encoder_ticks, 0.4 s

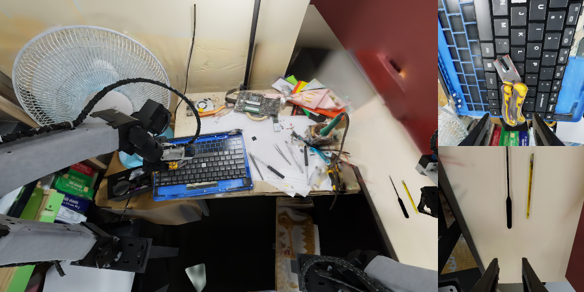R joints -47 82 57 -57 8 -49, 166 -519 90, 0 -20 -98, 3 -98 20, 27. L joints -23 88 54 -47 -1 58, 264 201 53, 15 -5 -99, -98 -16 -14, 47. Camera 27 -15 590, 50 8 -86, 9 -100 -4
1518,2981,2698,1399,2136,1495,27,1785,3051,2666,1513,2039,2706,47

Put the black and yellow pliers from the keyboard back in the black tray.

1518,2981,2698,1399,2136,1495,28,1785,3051,2651,1537,2017,2701,48
